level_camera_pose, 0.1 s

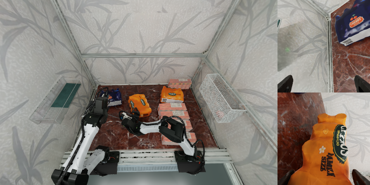R -42 805 439, 3 29 96, 26 -93 27, 88. L -303 626 397, -50 52 69, 73 69 1, 92. Camera 901, -1 77 64, 100 1 0
R489701360503529596526407527088 L424656349450552569573569501092

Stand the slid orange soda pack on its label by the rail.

R491700361501532595533410530048 L424657349450552569573569501093
